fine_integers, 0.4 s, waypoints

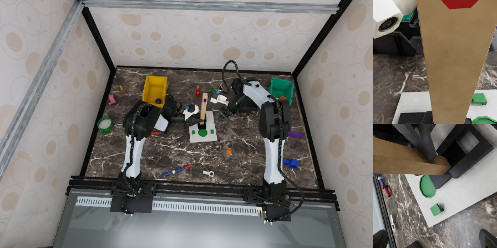R 350 -87 81, -36 61 -71, 65 -37 -66, 94. L 361 2 63, 13 -97 -19, -99 -13 -3, 24. Camera -156 48 978, 46 3 -89, 5 -100 0
34969,-8664,8052,-21126,-10462,804,9400,36124,175,6349,14420,-12962,12172,2406

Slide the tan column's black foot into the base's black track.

34986,-8714,8071,-21063,-10452,804,9400,36154,351,5866,14664,-12831,12041,2386
